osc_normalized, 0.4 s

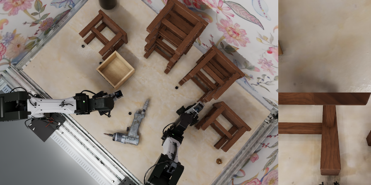R 522 -233 17, 88 -5 -47, -5 -100 1, 14. L 256 99 23, 40 -16 -90, -38 -92 0, 33. Camera 277 -71 1146, 10 8 -99, 67 -74 0

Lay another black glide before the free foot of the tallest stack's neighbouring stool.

[0.000, 0.002, -0.002, -0.003, 0.002, 0.004, 0.85, 0.002, 0.001, -0.001, 0.000, 0.000, 0.000, 0.29]
